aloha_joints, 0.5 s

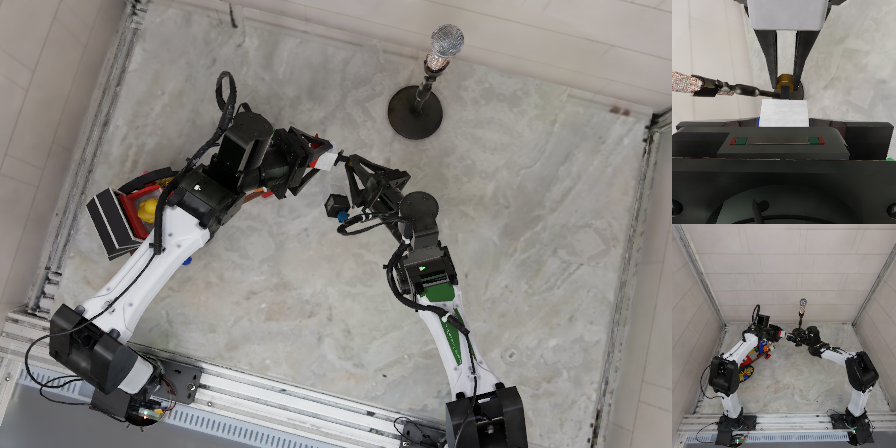R joints 27 109 72 19 -22 -57, 466 10 203, 61 74 -29, -63 23 -74, 17. L joints -19 105 89 -26 24 -92, 460 69 227, 50 -62 -60, -64 20 -74, 44. Camera 236 -15 1139, 13 3 -99, 24 -97 0
[-0.327, 1.831, 1.560, -0.454, 0.426, -1.604, 0.48, 0.476, 1.905, 1.253, 0.336, -0.377, -0.999, 0.19]

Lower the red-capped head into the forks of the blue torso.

[-0.325, 1.827, 1.557, -0.458, 0.431, -1.607, 0.35, 0.476, 1.906, 1.252, 0.336, -0.377, -1.000, 0.16]
